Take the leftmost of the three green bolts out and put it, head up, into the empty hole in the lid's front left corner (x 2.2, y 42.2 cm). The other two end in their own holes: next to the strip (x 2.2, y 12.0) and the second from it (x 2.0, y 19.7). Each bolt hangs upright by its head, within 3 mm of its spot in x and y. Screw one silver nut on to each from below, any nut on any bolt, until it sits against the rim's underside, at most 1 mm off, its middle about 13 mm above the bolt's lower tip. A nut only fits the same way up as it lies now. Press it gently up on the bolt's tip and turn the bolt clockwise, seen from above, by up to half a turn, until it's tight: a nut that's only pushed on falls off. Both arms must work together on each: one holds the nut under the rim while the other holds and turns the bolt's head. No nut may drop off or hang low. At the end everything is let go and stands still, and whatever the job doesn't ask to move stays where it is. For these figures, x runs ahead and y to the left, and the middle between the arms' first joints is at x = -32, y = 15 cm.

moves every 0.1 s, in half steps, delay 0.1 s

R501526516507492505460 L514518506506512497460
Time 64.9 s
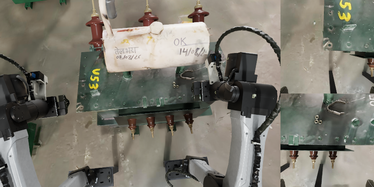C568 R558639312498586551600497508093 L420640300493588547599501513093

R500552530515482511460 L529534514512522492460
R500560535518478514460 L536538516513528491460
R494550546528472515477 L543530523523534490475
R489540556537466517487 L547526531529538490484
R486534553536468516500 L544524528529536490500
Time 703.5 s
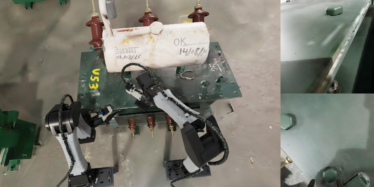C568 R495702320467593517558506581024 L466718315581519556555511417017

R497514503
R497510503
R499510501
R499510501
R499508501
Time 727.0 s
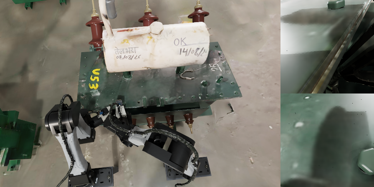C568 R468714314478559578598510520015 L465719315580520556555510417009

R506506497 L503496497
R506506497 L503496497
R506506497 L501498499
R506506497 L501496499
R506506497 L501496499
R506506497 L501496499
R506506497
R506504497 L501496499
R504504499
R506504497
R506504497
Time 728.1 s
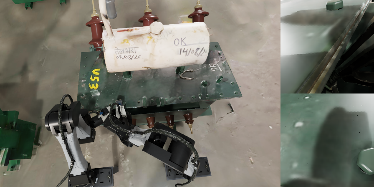C568 R468714314478559578598510520015 L466719314581520555555510417009

R506504497
R506504497
R506506497
R504504499
R500500500500500500490
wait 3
R501500501501500499490
R501502501503500497490
R503502503
R503502503
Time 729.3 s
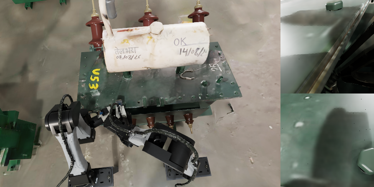C568 R468714314478559578597510520015 L466719314581520555555510417009

R504504504
R506504503
R506506503
R507508505
R507508505
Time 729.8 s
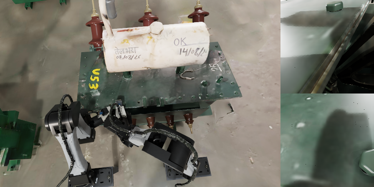C568 R467714314477558578597510520015 L466719314581520555555510417009

R507506505
R507506502
R507506502
R507506502
R507506502
R507506502
R507506502
R507506502
R506506500
R500500500500500500490
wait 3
R500498497499504496490
R502494496500508492490
R505494493498508491490
R506490492495506494490
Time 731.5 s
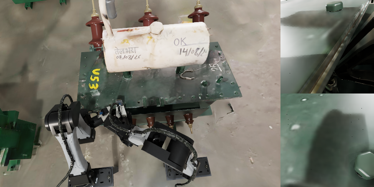C568 R469714315480558579598508518015 L466719314581520555555510417009

R503490489490504498490
R503488486487502498490
R506488483482500498490
R505488482479498498490
R499488482477498502490
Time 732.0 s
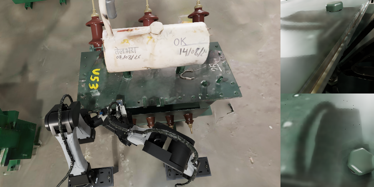C568 R470714314484562577599505516015 L466719314581520555555510417009

R498488483477498502490
R496488487477498502490
R496488487477498502490
R495490488479498503490
R495490488481498503490
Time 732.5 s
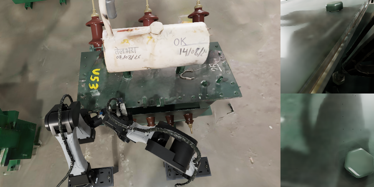C568 R471715313486570570599505515015 L466719314581520555555510417009

R495488488486498505490
R495488488490498504490
R495488488490498504490
R495486488493498504490
R495486488493498504490
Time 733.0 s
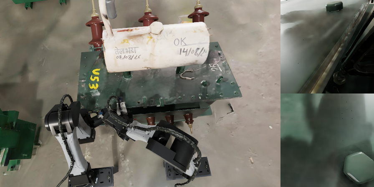C568 R471715313486572567599506514015 L466719314581520555555510417009

R495486488493498504490
R495486488493498504490
R495486488493498504490
R495486488493498504490
R495486488493498504490
R493486490494498503490
R492488494
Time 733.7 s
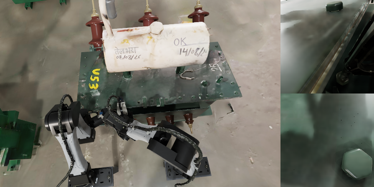C568 R471715312485574565599507515015 L466719314581520555555510417009

R492490500
R493490501
R493490501
R493490501
R491490502
R493490501
R491490502
R491490502
R493490504
R493490504
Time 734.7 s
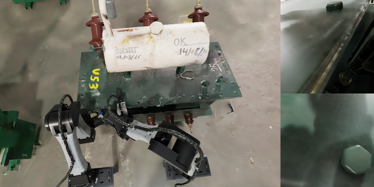C568 R472714311486576564599506515015 L466719314581520555555510417009

R493492504
R491490502
R491490502
R496496504498500504490
R498502504493500504490
R498502504496500504490
R496502504
R496502504504500502490
R494502505507500502490
R494502505510500502490
R494502508513500502490
R494506511515500502490
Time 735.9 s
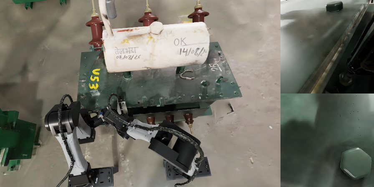C568 R471715312485577562599508514015 L466719314581520555555510417009

R494506511515500502490
R494510511517500501490
R494514511518500499490
R495514513518500499490
R497514511517500498490
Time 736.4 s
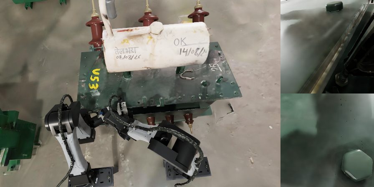C568 R471715313483573566598510515015 L466719314581520555555510417009

R498514507511500498490
R500514506510500496490
R501516504509500495490
R500520503509500495490
R500500500500500500490
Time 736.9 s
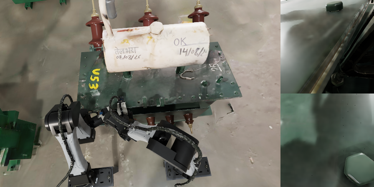C568 R470715313482571568598510515015 L466719314581520555555510417009

hold
hold
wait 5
R499502501503502494490
R497502503505502490490
R497502506506502492490
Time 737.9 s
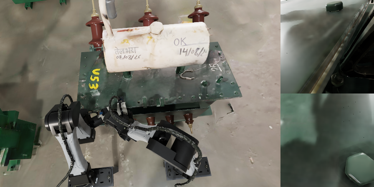C568 R470715313483572568598510515015 L466719314581520555555510417009

R498502510509502495490
R498502513511504498490
R497502514511504498490
R498502515514504498490
R496502517516504499490
R496504520516504499490
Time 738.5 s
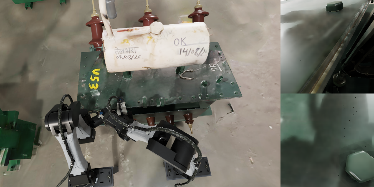C568 R471715313484572568599508515015 L466719314581520555555510417009

R496504520516502499490
R498504518516502499490
R498504518516502499490
R499504517516504499490
R501504516513504499490
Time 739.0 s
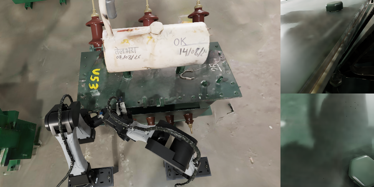C568 R470715314484570569598508516015 L466719314581520555555510417009

R501504516513504499490
R501504516513504499490
R501504516513504499490
R499504514513504499490
R501504516513504499490
R501504516513504499490
R501504516513504499490
R501504516513504499490
R501504516511504501490
R499502514510504499490
R499504511508502500490
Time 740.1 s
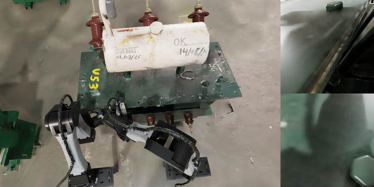C568 R470715314484569571599507516015 L466719314581520555555510417009

R499502511508502500490
R498502507504502499490
R497500500501500499490
R497500500
R497500500500500500490
R496500501
R494500500499498501490
R493500501
R493500501
R493500501
R493500501
R493500501
R492500500
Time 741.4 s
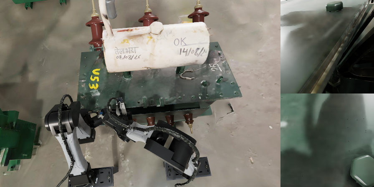C568 R470715314484569571599507516015 L466719314581520555555510417009

R493500498
R494500500
R496500501
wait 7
R500498500503504500490
R499496499504506499490
R500492497506506497490
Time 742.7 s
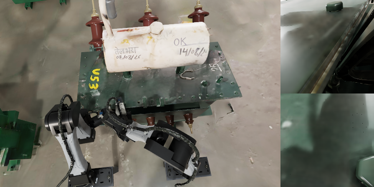C568 R469715314483569570598507517015 L466719314581520555555510417009

R502490496506506497490
R507486496506506500490
R510484496506506500490
R510480493503506500490
R513476491
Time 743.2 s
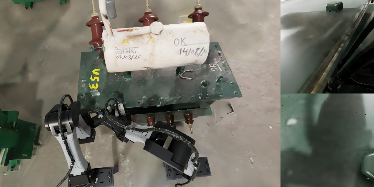C568 R468715313484569571598506516015 L466719314581520555555510417009

R516474488497504500490
R516472485
R513474488493504501490
R510476491491504502490
R506478495490502504490
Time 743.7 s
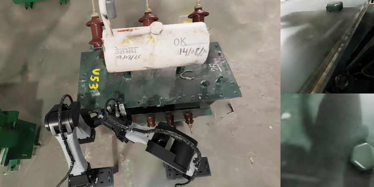C568 R470714311486571569599504515015 L466719314581520555555510417009

R506480497487502504490
R504484499487502504490
R504486499487502504490
R504488502490502504490
R504490502491504502490
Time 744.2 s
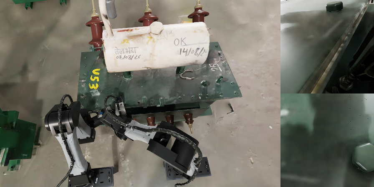C568 R470714311486577563599505515015 L466719314581520555555510417009

R504492502494504503490
R504494502
R504494502
R504492502
R504494502
R504492502
R504492502
R504492502
R504492502
R504494502
R504494502
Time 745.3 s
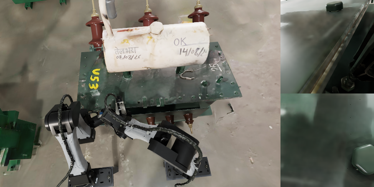C568 R470714310486579560599506515015 L466719314581520555555510417009

R504494502
R504494502
R504492502
R504494502
R503494500
R501492501
R501492501
R501492501
R501492501
R501492501
R501492501
R500494500
R500494500
R499494501
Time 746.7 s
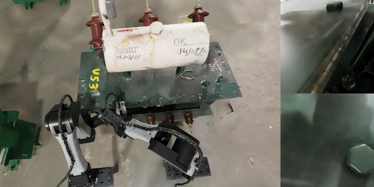C568 R471714310487579560599506514015 L466719314581520555555510417009

R499494501
R497494503
R499498501
R501506501506500503490
R500510503508500503490
R500514506508500503490
R500514506510500502490
R500516506508500500490
R500520506510500499490
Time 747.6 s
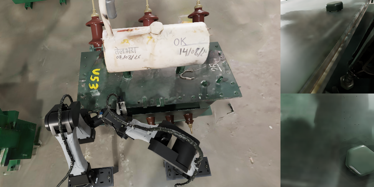C568 R471714311485577562599508513015 L466719314581520555555510417009

R501524507511500498490
R500526508513500496490
R501530510513500496490
R500532508513500496490
R500534506512498495490
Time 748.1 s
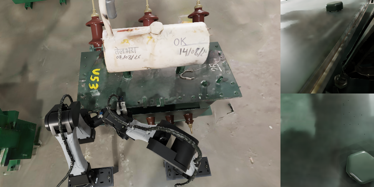C568 R470715313484574565599510513015 L466719314581520555555510417009

R499536501510498493490
R499536499509498492490
R500536500509498492490
R500536500507498493490
R501534501505498493490
